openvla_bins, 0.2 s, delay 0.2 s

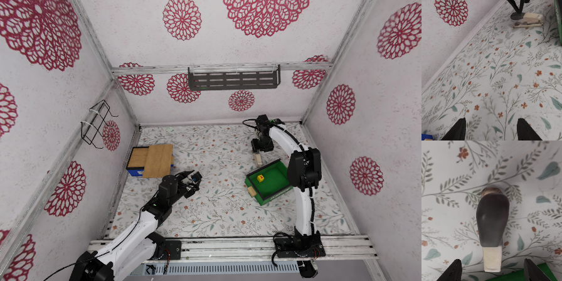R 275 58 985, 1 51 86, 100 -9 4, 60. L -71 169 812, 55 -34 77, 60 80 -7, 52. Camera 888, -3 -63 -77

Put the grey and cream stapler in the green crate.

128 126 127 129 128 128 166 128 128 128 128 128 128 144
